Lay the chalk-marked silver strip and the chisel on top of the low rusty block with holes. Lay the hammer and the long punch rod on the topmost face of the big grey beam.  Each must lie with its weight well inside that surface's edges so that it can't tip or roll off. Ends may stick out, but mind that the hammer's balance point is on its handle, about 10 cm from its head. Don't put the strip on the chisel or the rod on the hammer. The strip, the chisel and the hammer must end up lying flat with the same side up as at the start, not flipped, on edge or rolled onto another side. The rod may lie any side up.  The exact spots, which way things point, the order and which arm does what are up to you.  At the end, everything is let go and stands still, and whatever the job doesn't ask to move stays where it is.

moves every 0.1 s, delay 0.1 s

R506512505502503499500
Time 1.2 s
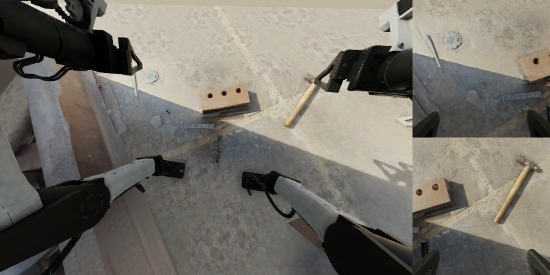C578 R580571291503588547599503486094 L441565316511588547598498481094

R513524509504506498500
R518533513506509497490
R522529517510512495490
R527523520514514494495
R523511518513511494500
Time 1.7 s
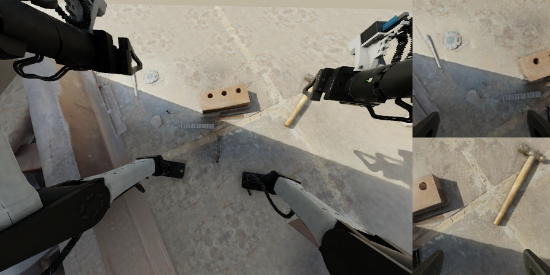C578 R583586293505589545598504481085 L441565316511588547598498481094

R525510519514512494493
R526513520514512493493
R528522519513514493500
R524513516512512494500
R525511519513512494493
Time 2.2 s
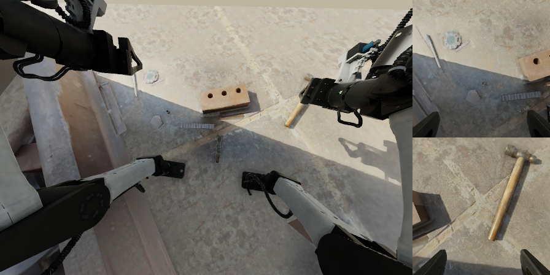C578 R589599297515586550595501470079 L441565316511588547598498481094

R527513521514513493493
R529522521513514493500
R525516517511512494500
R527516519511512494494
R529518521512513494494
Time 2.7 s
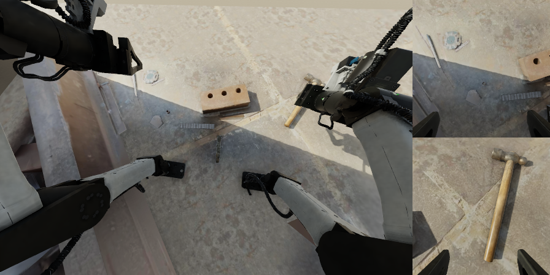C578 R594609301524580555591500459072 L441565316511588547598498481094

R530525520511514494500
R526520517510512495500
R525513517510511495493
R524506517511510494493
R522507515510510495500
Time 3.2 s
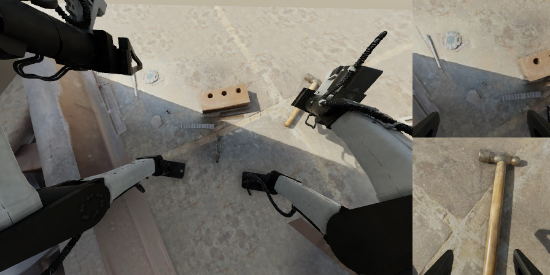C578 R600621306533576556586500450063 L441565316511588547598498481094

R520508510508509496500
R518506508507508496500
R516503507507508496500
R515503506506507496500
R514503505505507497500
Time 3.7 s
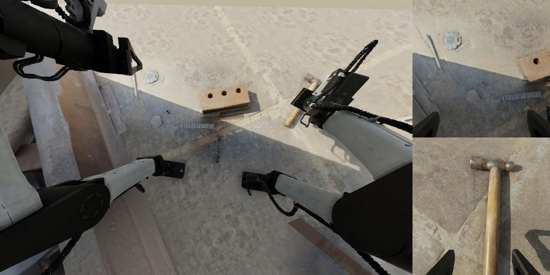C578 R604626309538572558583500445061 L441565316511588547598498481094

R513504505505506497500
R512504504504506498500
R511503503504505498500
R510500502503505498500
R509499500503504498500
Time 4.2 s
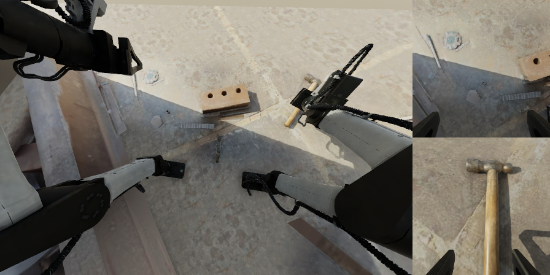C578 R605628310541570559582501442061 L441565316511588547598498481094

R508499499502504498500
R508500499502504498500
R508500499502504499500
R507500499502504499500
R507500499501504499500
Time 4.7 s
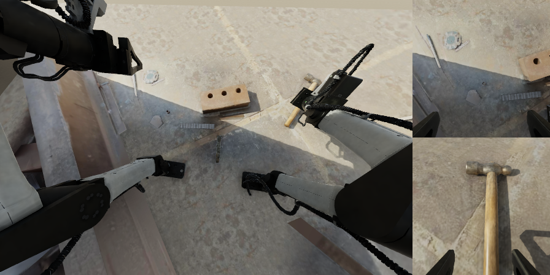C578 R606628311542569559581501442061 L441565316511588547598498481094

R507500499501503499500
R507500498501503499500
R507500499501503499500
R507500499501503499500
R507500499501503499500
R507500499501503499500
R507500499501503499500
R506500499501503499500
R504499500
R502499500
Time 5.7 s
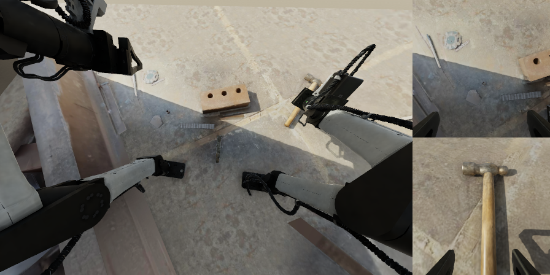C578 R607628310543569559580501440061 L441565316511588547598498481094

hold
hold
hold
R506512502
R510522504
R509522503
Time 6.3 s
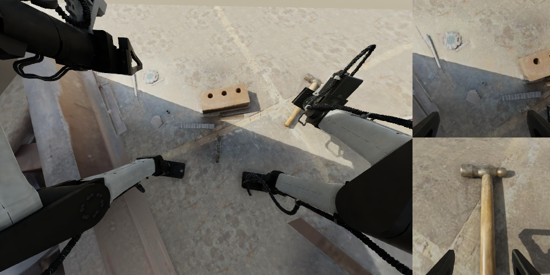C578 R608629311544568558579501439061 L441565316511588547598498481094

R507519505
R505512509503498498500
R504512510503498498500
R503512507
R503509506
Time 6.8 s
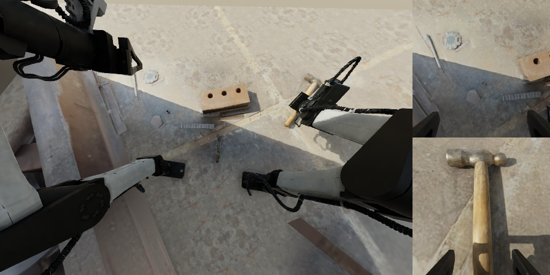C578 R611639311545569557578501437061 L441565316511588547598498481094

R503506506502498499500
R502507505
R501507505
R500508504
R500507504
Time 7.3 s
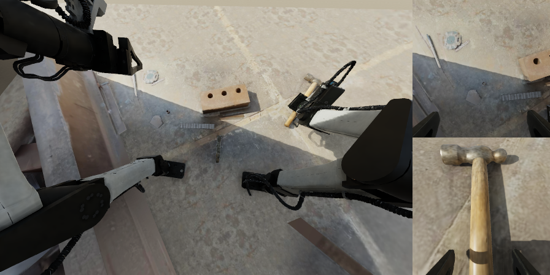C578 R612642313546568557577501437061 L441565316511588547598498481094

R499504504
R499502503
R498500502500497500500
R498500502
R498501502500497500500
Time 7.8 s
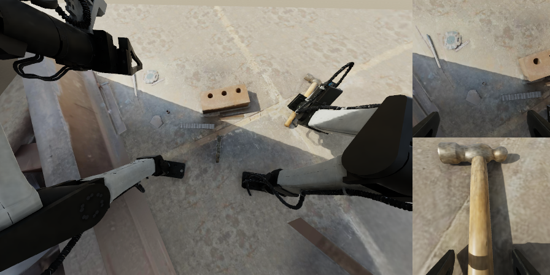C578 R613644313546568557577501437061 L441565316511588547598498481094

R498501502500497500500
R498501502500497500500
R497501501499497500500
R497502501499497500500
R497502501
R497502501
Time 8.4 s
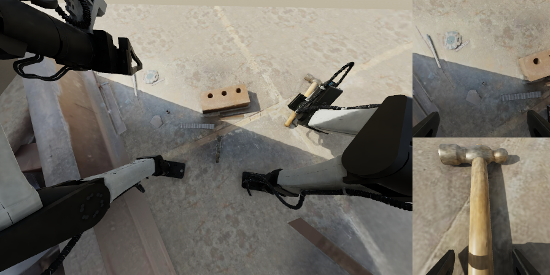C578 R613643313546567558578501437061 L441565316511588547598498481094

R497502501
R497501501
R497501501
R498501501
R498501501
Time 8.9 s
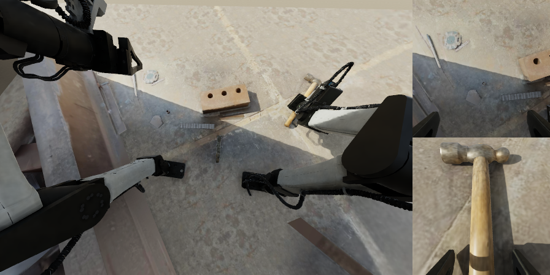C578 R613644314546567558578501438061 L441565316511588547598498481094

hold
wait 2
R499500500500499501460
R499500500500499500460
R500500500500500500460
R500500500500500500476
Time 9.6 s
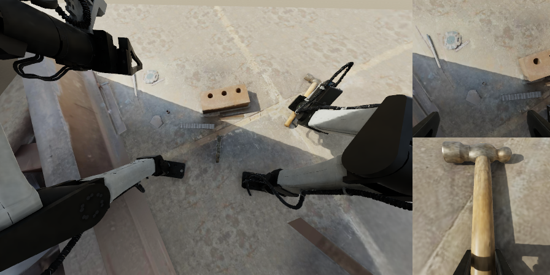C578 R612644314545568558579501438024 L441565316511588547598498481094

R500500500500500500477
R500500500500500500477
R500487500
R500474500
R500453500
R500432500
R502436504
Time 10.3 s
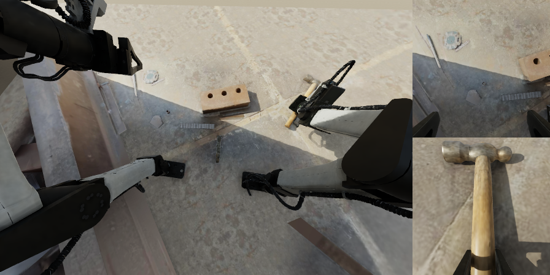C578 R611642312543572555579500439024 L441565316511588547598498481094

R506443511507500496490
R511449519512501494490
R513450522513501493490
R513451522514501493490
R512451522514501493490
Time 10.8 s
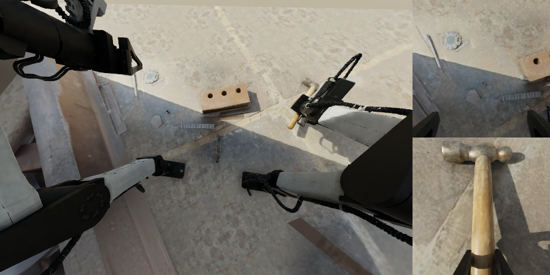C578 R609638308539577550579499439024 L441565316511588547598498481094

R512451522514501493490
R513451522514501492490
R512451522514501493490
R512451522514501493490
R512451522514501493490
R512451522514501492490
R513451522514501492490
R513453522514501492490
R513453523515501492490
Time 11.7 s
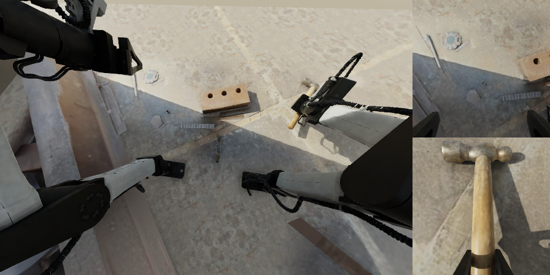C578 R609638308539578549579499439024 L441565316511588547598498481094

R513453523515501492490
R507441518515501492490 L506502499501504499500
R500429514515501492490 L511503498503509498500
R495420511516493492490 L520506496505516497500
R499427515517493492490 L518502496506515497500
